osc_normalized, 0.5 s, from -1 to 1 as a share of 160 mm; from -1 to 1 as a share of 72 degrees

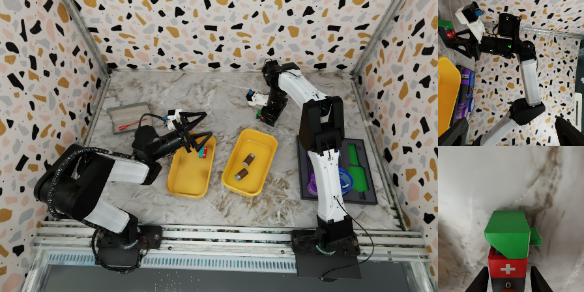R 463 -172 31, 2 0 -100, 86 -51 1, 44. L 303 69 208, 51 -86 6, 9 13 99, 89. Camera -136 0 842, 50 3 -87, 3 -100 -2

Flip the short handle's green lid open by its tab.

[0.002, -0.005, -0.010, 0.000, 0.000, 0.000, 0.12, 0.000, 0.000, 0.000, 0.000, 0.000, 0.000, -0.86]
